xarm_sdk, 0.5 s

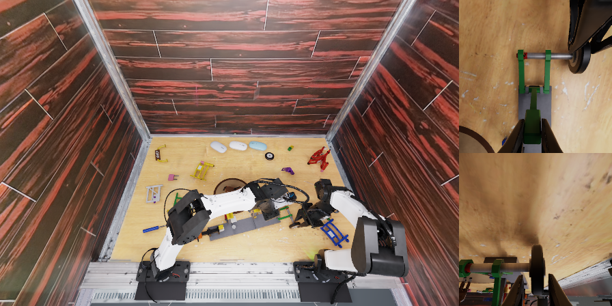R 176 -252 61, -9 42 -90, -97 -25 -2, 28. L 214 -140 94, 11 -43 -89, -97 -25 0, 16. Camera -114 51 911, 62 0 -78, 0 -100 0
right.set_servo_cartesian([175.8, -252.4, 61.2, -179.0, 25.3, -75.2])
right.set_gripper_position(252)
left.set_servo_cartesian([213.6, -139.9, 94.2, 179.7, -26.5, -75.5])
left.set_gripper_position(145)

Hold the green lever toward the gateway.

right.set_servo_cartesian([175.3, -255.5, 68.0, -179.8, 25.4, -75.5])
right.set_gripper_position(254)
left.set_gripper_position(113)
